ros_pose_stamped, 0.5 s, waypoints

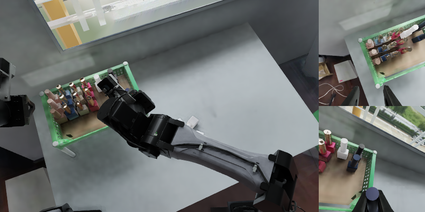R 336 93 259, 84 17 -52, 42 -80 42, 17. L 277 350 327, 49 -2 -87, 0 -100 2, 38. Camera 31 23 878, 39 -2 -92, -5 -100 0
right_pose: {position: {x: 0.3360, y: 0.0934, z: 0.2593}, orientation: {x: 0.817, y: 0.303, z: 0.485, w: 0.076}}
right_gripper: {position: 0.0168}
left_pose: {position: {x: 0.2770, y: 0.3498, z: 0.3267}, orientation: {x: 0.967, y: 0.001, z: 0.255, w: 0.012}}
left_gripper: {position: 0.0377}

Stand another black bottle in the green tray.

right_pose: {position: {x: 0.3606, y: 0.1292, z: 0.2727}, orientation: {x: 0.787, y: 0.068, z: 0.613, w: 0.005}}
right_gripper: {position: 0.0022}
left_pose: {position: {x: 0.2766, y: 0.3498, z: 0.3272}, orientation: {x: 0.966, y: 0.003, z: 0.257, w: 0.009}}
left_gripper: {position: 0.0374}
